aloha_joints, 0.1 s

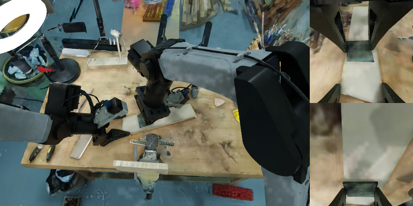R joints 35 124 90 -54 -14 106, 317 0 23, -11 22 -97, -94 -33 3, 41. L joints -13 107 36 15 49 47, 296 68 14, 18 -82 -55, -97 -22 2, 58. Camera 54 -4 570, 49 -4 -87, -4 -100 2
[-0.235, 1.872, 0.625, 0.267, 0.853, 0.824, 0.63, 0.611, 2.166, 1.578, -0.943, -0.241, 1.854, 0.45]

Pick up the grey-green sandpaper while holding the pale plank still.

[-0.235, 1.872, 0.625, 0.267, 0.853, 0.824, 0.49, 0.678, 2.223, 1.619, -0.946, -0.245, 1.943, 0.32]
